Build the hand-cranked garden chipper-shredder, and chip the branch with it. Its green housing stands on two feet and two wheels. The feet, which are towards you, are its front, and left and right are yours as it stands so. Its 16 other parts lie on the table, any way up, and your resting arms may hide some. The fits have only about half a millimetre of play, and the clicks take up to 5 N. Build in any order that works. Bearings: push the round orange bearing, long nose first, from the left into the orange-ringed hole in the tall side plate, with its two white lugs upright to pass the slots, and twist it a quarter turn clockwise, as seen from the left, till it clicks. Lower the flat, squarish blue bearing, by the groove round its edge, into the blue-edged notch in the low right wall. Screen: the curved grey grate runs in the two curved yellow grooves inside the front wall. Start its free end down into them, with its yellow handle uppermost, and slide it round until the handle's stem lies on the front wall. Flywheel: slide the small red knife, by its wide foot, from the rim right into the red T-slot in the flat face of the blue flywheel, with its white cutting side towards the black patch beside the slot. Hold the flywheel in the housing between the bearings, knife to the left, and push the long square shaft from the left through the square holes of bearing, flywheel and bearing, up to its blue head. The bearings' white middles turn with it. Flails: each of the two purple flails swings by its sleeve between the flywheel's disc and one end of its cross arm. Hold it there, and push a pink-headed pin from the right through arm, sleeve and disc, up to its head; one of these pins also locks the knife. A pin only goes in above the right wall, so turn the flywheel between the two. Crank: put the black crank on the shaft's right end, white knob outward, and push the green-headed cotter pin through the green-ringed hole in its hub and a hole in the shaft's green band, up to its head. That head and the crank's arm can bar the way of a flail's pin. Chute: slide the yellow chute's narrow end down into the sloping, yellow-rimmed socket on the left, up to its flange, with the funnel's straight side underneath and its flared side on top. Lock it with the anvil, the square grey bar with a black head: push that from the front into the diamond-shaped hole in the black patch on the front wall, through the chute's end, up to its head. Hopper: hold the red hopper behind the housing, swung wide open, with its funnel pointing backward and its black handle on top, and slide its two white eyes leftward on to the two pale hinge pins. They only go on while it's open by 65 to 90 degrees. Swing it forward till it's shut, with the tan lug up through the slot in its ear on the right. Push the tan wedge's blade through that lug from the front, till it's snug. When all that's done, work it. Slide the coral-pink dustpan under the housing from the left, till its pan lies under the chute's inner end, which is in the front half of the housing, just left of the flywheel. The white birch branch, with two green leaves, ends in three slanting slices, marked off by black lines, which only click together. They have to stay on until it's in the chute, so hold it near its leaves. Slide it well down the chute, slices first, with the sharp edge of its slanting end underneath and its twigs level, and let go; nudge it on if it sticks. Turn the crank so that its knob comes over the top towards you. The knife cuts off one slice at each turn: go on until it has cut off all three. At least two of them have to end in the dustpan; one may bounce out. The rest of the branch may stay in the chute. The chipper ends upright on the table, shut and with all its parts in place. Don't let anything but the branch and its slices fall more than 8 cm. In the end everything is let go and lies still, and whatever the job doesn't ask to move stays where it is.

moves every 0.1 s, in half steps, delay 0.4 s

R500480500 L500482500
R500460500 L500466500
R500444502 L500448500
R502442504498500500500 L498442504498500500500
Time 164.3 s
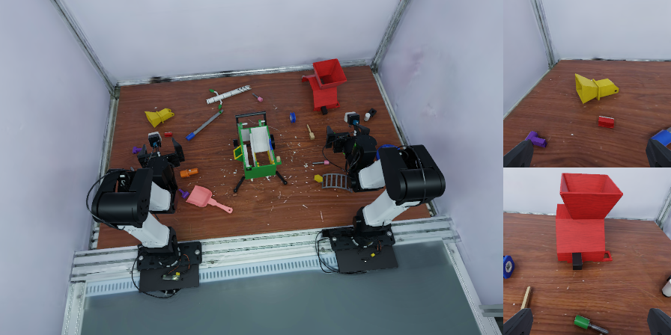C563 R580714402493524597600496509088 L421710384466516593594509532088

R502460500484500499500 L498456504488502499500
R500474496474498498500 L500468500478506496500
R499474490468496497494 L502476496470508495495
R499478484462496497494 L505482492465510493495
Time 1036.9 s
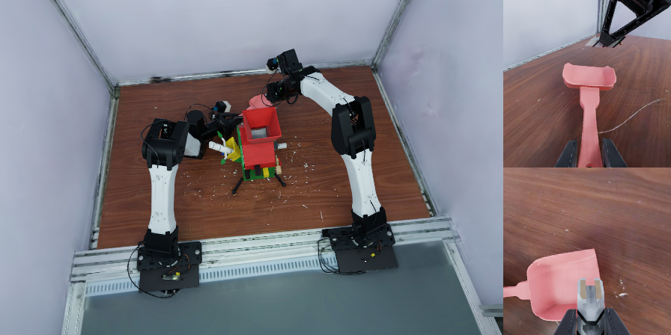C563 R520714436465583544591519536020 L488728423580517557558499419018

R556466453504544498500 L442494473481498530490
R561470447504546498500 L436494470481496532490
R555472449504542498500 L438480476485496529490
R557470447506542499500 L428454479491496529490
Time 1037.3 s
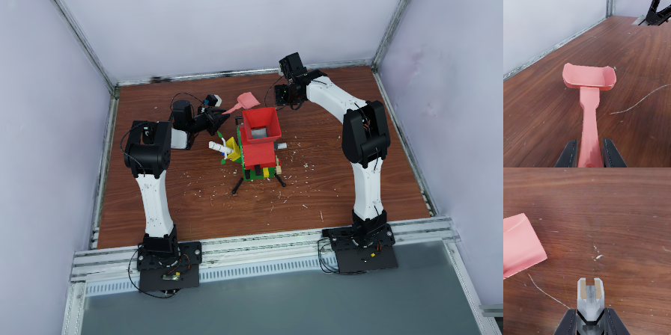C563 R528711428480585548598515513020 L477719423575528559560507420018

R561472443506544499500 L424446479493496532490
R562478441504542498500 L430454474491496529490
R564480442504542498500 L425456465489498531490
R564484442506542497500 L423456459487498531490
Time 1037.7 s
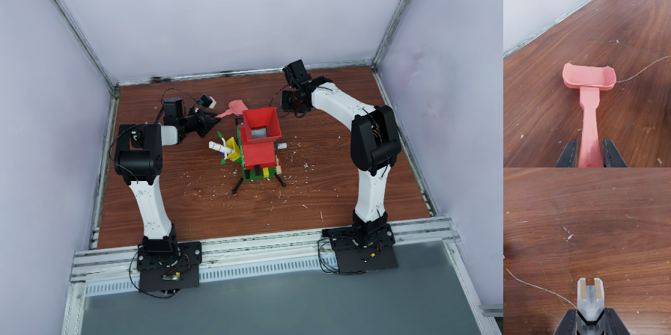C563 R537711420493586550599512493020 L467720419569544557560509420018

R566490438504542496500 L422454457487498531490
R566492436505542494500 L420448451487498531490
R566492438505542494500 L423446445487500531490
R566496436505544494500 L423448441487502531490
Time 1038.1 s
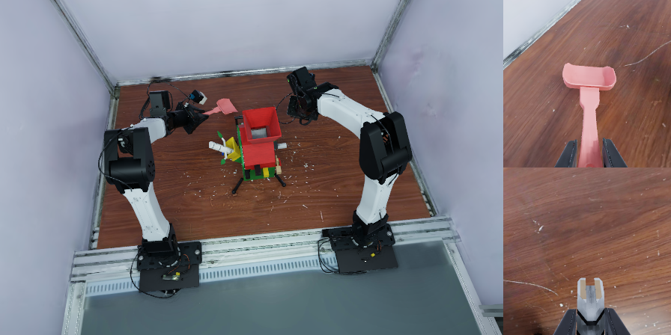C563 R546711411505587549596509475020 L456714417562555556559515421018

R568498436503544494500 L426448435487502529490
R568502438503544494500 L428448429488504527490
R568504438503544494500 L433446424488504527490
R568506440503546492500 L439444416490506525490
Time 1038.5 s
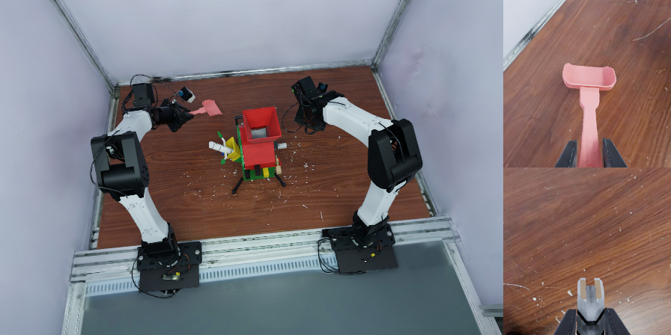C563 R554713403516587546591505458020 L443708413553565555557521421018

R568508440503546492500 L446444409490508523490
R565510444505544492500 L450446405490508521490
R561512443503544490500 L465450398491512515490
R561514447503546490500 L478458390489514511490
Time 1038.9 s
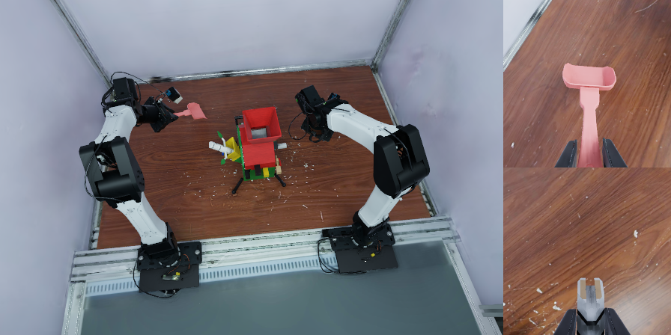C563 R562716394526588540582502442020 L432702406545573552554525419018

R556512453503544490500 L490462387489516507490
R554520455503544488500 L512476385490518499490
R552526455501546488500 L533494380489520493490
R550530458499546488500 L549506380487520485490
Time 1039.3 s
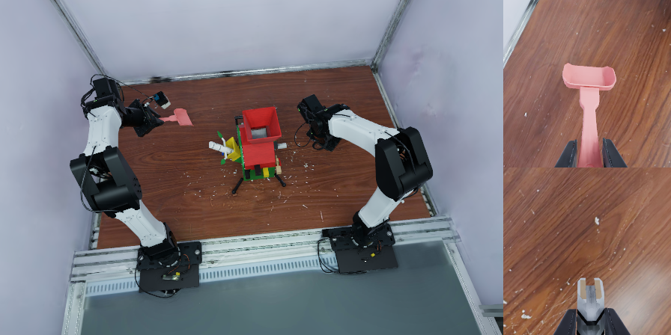C563 R568719388534588534572499430020 L424697397540577550549528417018

R546534462497542488500 L564514391490522477490
R541530466497540486500 L571516402492520473490
R537528469497536486500 L578520411493520469490
R533524473497530488500 L581524421493520465490
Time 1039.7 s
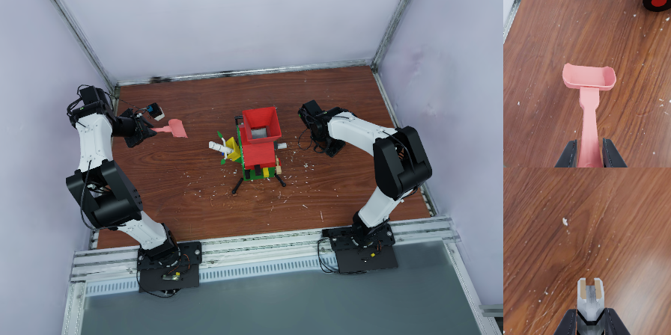C563 R572723384542587526555499417020 L424695381542579544541527413018

R528518478499522488500 L583526431493520463490
R526514484501518490500 L586530438493520461490
R523518486501514490500 L585532445496518459490
R523522488501510490500 L584534455496518457490
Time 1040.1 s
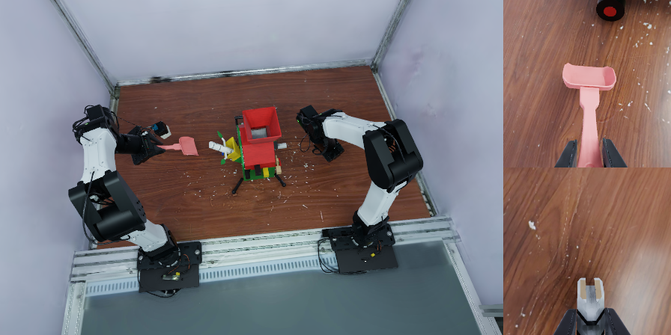C563 R575730381548586517542495409020 L432701370554576537535520408018

R523522488501508492500 L576530465496516459490
R523514486501506492500 L569534474494514457490
R523506486501506492500 L562534480494512459490
R521500486501506490500 L558530481493512461490
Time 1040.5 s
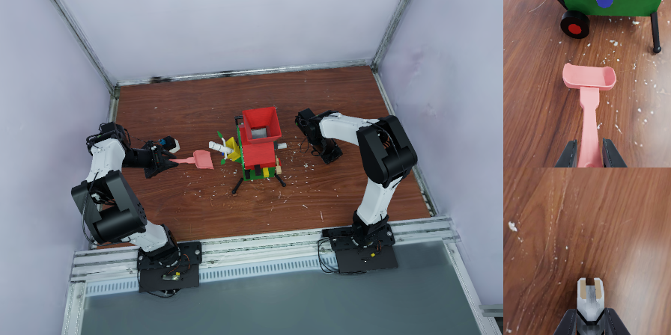C563 R575733381549586514537494407020 L442709362568567529529512405018

R524500484499506490500 L544512484497508470490
R524500482499504490500 L537506487496506474490
R524498482499504490500 L533504487496504476490
R519496486499504492500 L533508485492504475490
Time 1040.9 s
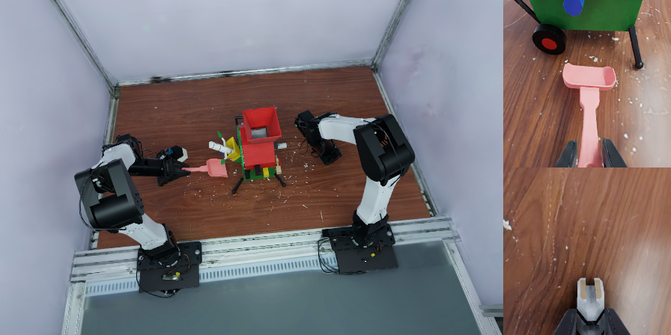C563 R575735382549586515536496407020 L450718360580557522524504403018

R513494491 L532506483490504477490
R509494493 L524496484492502481490
R507496495 L522494484491502485490
R502496496 L522498482491500487490
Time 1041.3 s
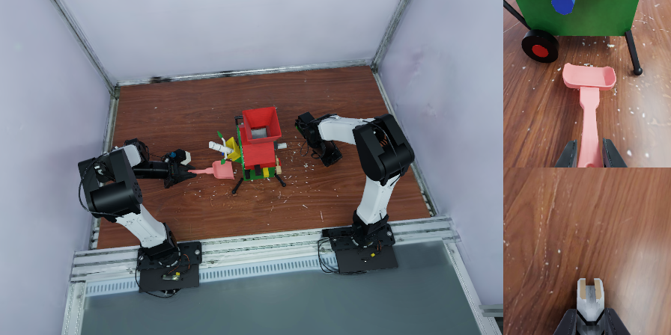C563 R577736380551585514535494407020 L453722361584551520521504402018

R500496500 L524502480491500487490
R498496500 L524506480489500489490
R498496502 L520506482487500491490
R498496502 L516504481487500493490
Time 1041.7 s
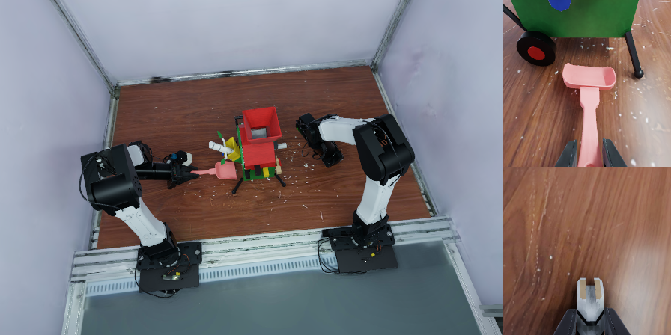C563 R578735379553584513534493406020 L455724361586547520520505402018

R498496502 L512502479484500495490
L510500477484500497490
L510500477484500497490
L510500477484500497490
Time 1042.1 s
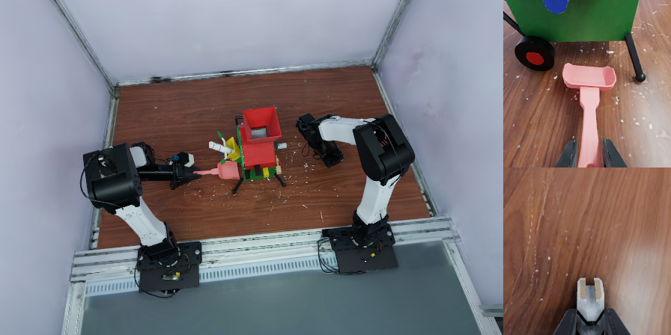C563 R578735379553584513534493406020 L457725362587544520519506402018

L510500479484500497490
L508498483488500497490
L503498488492500497490
L501496492
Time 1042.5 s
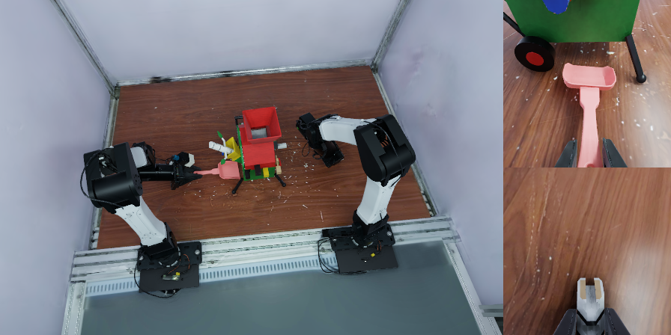C563 R578735379553584513534493406020 L457725361588544520520505402018

L500496498
hold
hold
hold
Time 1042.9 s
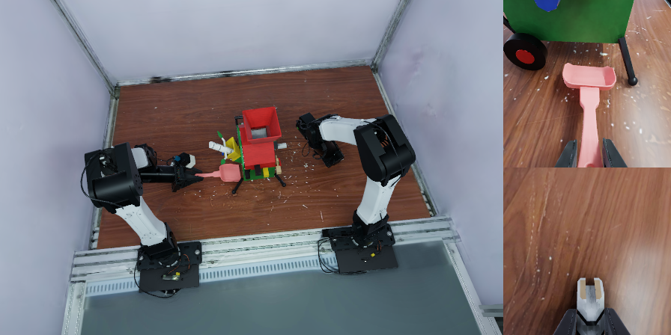C563 R578735379553584513534493406020 L458725359588544517519499402018

L498498502
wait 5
R500504500 L502498502500500500509
R500506500
R500508502 L500508502
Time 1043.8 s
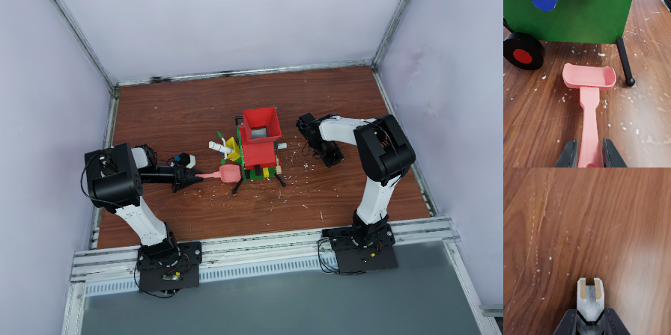C563 R578735379553584513534493406020 L459725359588544517519498402018

R500510500 L500520504502500500500
R500510502 L500530504
R500510500 L502538502502502498500
R500510500 L500544504
